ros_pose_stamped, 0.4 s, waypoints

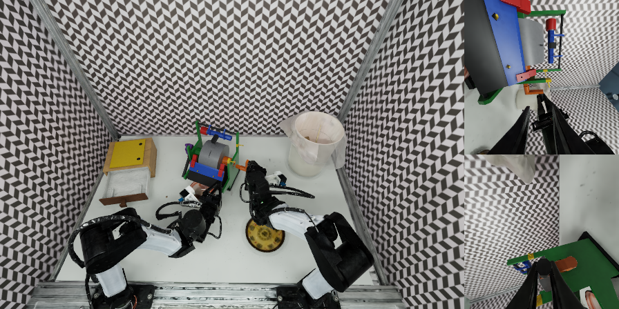R 416 -133 185, 97 4 -24, -24 11 -97, 17. L 323 -5 181, 95 -32 5, -6 -3 100, 34. Camera -103 -68 887, 63 2 -78, 1 -100 -1
right_pose: {position: {x: 0.4161, y: -0.1335, z: 0.1845}, orientation: {x: -0.535, y: 0.576, z: -0.401, w: 0.471}}
right_gripper: {position: 0.0173}
left_pose: {position: {x: 0.3234, y: -0.0054, z: 0.1814}, orientation: {x: 0.570, y: 0.388, z: 0.435, w: 0.579}}
left_gripper: {position: 0.0340}

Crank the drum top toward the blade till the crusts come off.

right_pose: {position: {x: 0.3974, y: -0.1288, z: 0.1853}, orientation: {x: -0.535, y: 0.576, z: -0.399, w: 0.472}}
right_gripper: {position: 0.0006}
left_pose: {position: {x: 0.3234, y: -0.0055, z: 0.1816}, orientation: {x: 0.569, y: 0.388, z: 0.435, w: 0.580}}
left_gripper: {position: 0.0335}
